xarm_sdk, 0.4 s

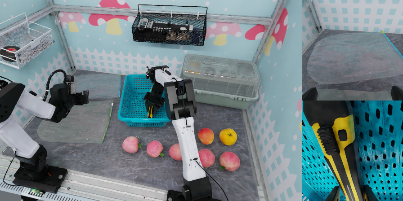R 412 -66 38, -11 21 -97, -13 -97 -20, 32. L 395 317 119, 94 15 -31, 15 -99 -1, 94. Camera -242 -194 744, 71 14 -69, 19 -98 0
right.set_servo_cartesian([411.7, -66.0, 37.7, -168.5, 7.7, -6.3])
right.set_gripper_position(294)
left.set_servo_cartesian([395.4, 317.0, 119.1, -179.0, -71.7, 7.8])
left.set_gripper_position(850)

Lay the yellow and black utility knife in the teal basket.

right.set_servo_cartesian([417.1, -57.7, 28.9, -166.6, 6.0, -4.6])
right.set_gripper_position(278)
left.set_servo_cartesian([395.4, 317.1, 119.1, -179.1, -71.7, 7.9])
